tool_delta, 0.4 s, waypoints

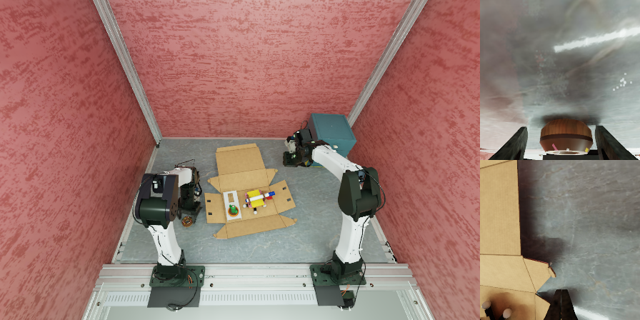R 238 757 605, -31 87 38, 95 26 19, 0. L -225 850 351, -12 91 -39, 97 2 -24, 68. Camera 869, 1 77 64, 100 -2 0

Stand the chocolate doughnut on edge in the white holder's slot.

R500500500500499500500 L495504503498498501501
